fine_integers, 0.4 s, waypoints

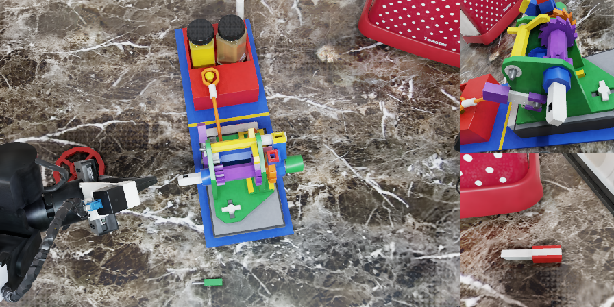R 367 -435 48, 76 -35 -55, -42 -91 0, 51. L 236 123 127, 36 -88 -30, -88 -21 -43, 0. Camera 1 -2 853, 36 1 -93, 0 -100 -1
36727,-43475,4757,25449,-5538,13610,5099,23609,12343,12694,15209,-16516,15460,0

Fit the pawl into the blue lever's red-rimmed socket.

37131,-43478,4950,25285,-5537,13794,5176,23631,12356,12674,15152,-16567,15567,0
